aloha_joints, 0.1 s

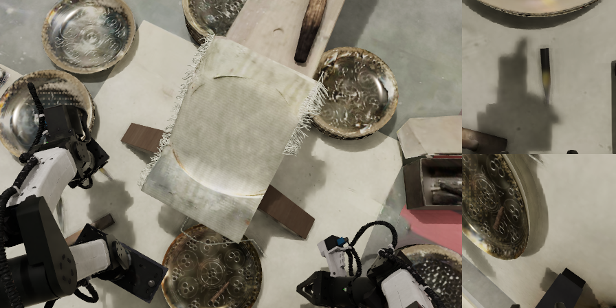R joints -22 108 41 -56 -20 -44, 141 -193 135, -34 51 -79, 17 -79 -59, 22. L joints 43 85 33 -28 -9 -28, 152 381 149, 1 23 -97, 95 -30 -7, 35. Camera 155 2 1039, 20 10 -98, 47 -88 0
[0.758, 1.490, 0.574, -0.487, -0.161, -0.483, 0.37, -0.383, 1.885, 0.718, -0.972, -0.356, -0.773, 0.23]

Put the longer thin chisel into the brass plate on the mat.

[0.795, 1.617, 0.531, -0.264, -0.110, -0.445, 0.38, -0.383, 1.885, 0.718, -0.972, -0.356, -0.773, 0.24]
